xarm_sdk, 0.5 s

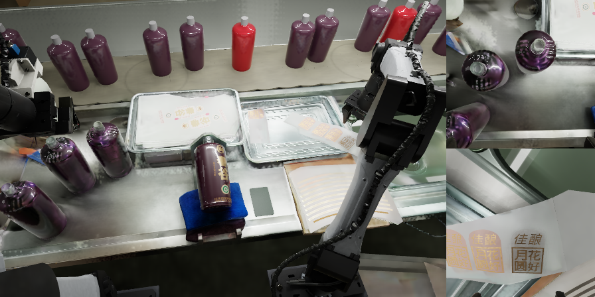R 378 -448 94, 4 0 -100, -80 -60 -3, 53. L 272 272 314, 48 -2 -88, -1 -100 1, 93. Camera -113 4 711, 59 -8 -80, -13 -99 1
right.set_servo_cartesian([377.7, -448.3, 94.2, -178.1, -1.3, -52.9])
right.set_gripper_position(479)
left.set_servo_cartesian([271.9, 272.2, 314.5, 179.3, -28.7, -0.5])
left.set_gripper_position(850)

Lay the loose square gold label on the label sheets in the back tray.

right.set_servo_cartesian([370.0, -449.3, 91.6, -179.6, 0.7, -53.6])
right.set_gripper_position(472)
